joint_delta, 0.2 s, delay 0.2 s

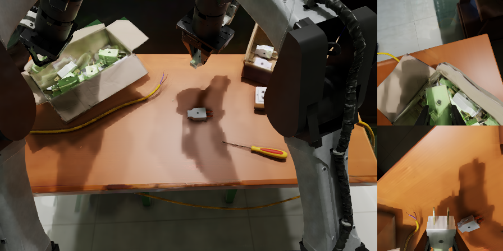R joints 21 136 132 -81 -4 59, 444 -45 104, 6 9 -99, -61 -79 -11, 26. L joints -5 128 118 -84 -35 -82, 424 287 134, -1 57 -82, 97 -20 -15, 26. Camera 28 3 564, 46 -3 -89, -4 -100 1

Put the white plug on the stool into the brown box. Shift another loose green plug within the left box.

R500496499506496497474 L499495504500497501474
